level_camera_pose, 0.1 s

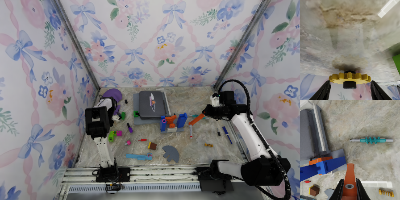R 352 676 431, -22 85 49, 93 33 -15, 20. L -343 856 430, -42 87 -26, 54 0 -84, 62. Camera 900, 0 78 62, 100 0 0
R588669358478585549593533485020 L414714357458587474554500416062

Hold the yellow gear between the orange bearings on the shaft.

R588669358478585549593533485006 L413718357458587473554499416064
